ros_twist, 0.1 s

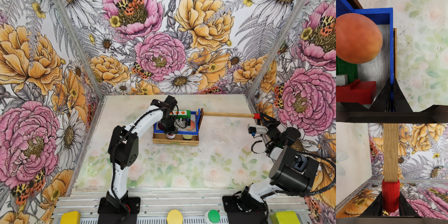R 385 -443 213, 98 21 -1, 1 0 100, 30. L 342 19 127, -3 -42 -91, -100 8 0, 5. Camera -126 71 889, 63 -1 -78, -1 -100 0

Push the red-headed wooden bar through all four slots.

right_twist: {linear: {x: 0.007, y: 0.095, z: 0.002}, angular: {x: 0.00, y: 0.00, z: 0.00}}
right_gripper: {position: 0.000}
left_twist: {linear: {x: 0.000, y: 0.000, z: 0.000}, angular: {x: 0.00, y: 0.00, z: 0.00}}
left_gripper: {position: 0.000}
